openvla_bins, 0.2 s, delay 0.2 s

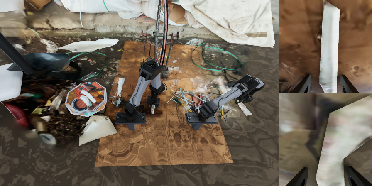R 896 82 1279, -1 63 78, 100 -6 7, 66. L 114 114 1245, -2 64 77, 97 20 -14, 52. Camera 1057, 0 -62 -78

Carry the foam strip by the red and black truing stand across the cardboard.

128 128 128 128 128 128 157 128 128 128 129 128 128 118
